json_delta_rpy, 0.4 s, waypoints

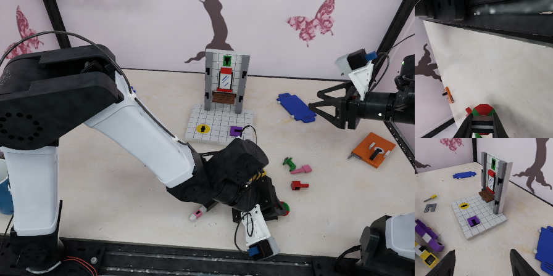R 319 -234 193, 52 79 -31, 84 -55 0, 59. L 120 -146 36, 9 -78 -62, 2 62 -78, 22. Camera -193 5 543, 72 2 -69, 5 -100 3

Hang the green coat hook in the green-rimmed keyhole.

{"right": {"position": {"x": -0.1, "y": 0.2, "z": 0.0}}, "left": {"position": {"x": 6.1, "y": -4.0, "z": -5.7}, "rotation": {"roll": -1.1, "pitch": -1.4, "yaw": 0.7}, "grip": 0.00}}
